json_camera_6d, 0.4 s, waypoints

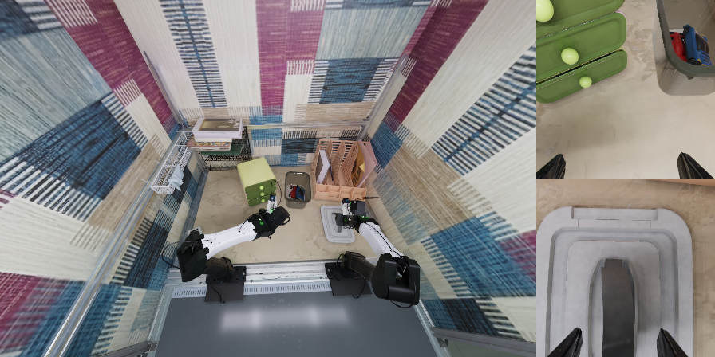R 432 238 901, 5 18 98, 100 3 -6, 53. L 23 178 824, 11 -17 98, 99 9 -9, 82. Camera 925, -2 -63 -78
{"right": {"position": [0.432, 0.238, 0.901], "rotation": [0.041, -0.982, 0.182, 0.998, 0.031, -0.057], "gripper": 0.053}, "left": {"position": [0.023, 0.178, 0.824], "rotation": [0.068, -0.981, -0.182, 0.992, 0.086, -0.095], "gripper": 0.082}}

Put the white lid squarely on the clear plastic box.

{"right": {"position": [0.433, 0.249, 0.916], "rotation": [0.048, -0.983, 0.178, 0.997, 0.037, -0.064], "gripper": 0.052}, "left": {"position": [-0.001, 0.184, 0.788], "rotation": [0.004, -0.976, -0.218, 0.991, 0.034, -0.132], "gripper": 0.082}}
